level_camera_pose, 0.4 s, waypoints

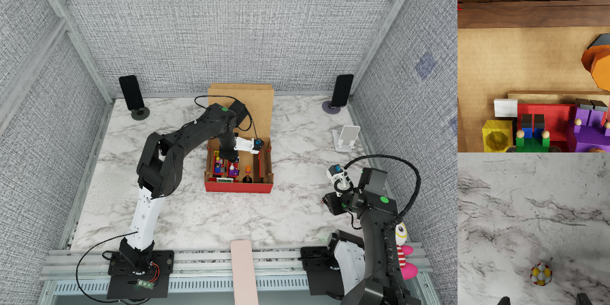R 345 786 330, -14 87 48, 96 0 28, 41. L 14 789 496, 18 98 0, -7 1 -100, 20. Camera 856, 0 84 55, 100 0 0
R586696333486587548596500528041 L503697374518598500493501400020

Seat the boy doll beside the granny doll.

R586696333486586548596500528041 L502699373517599499494500400010
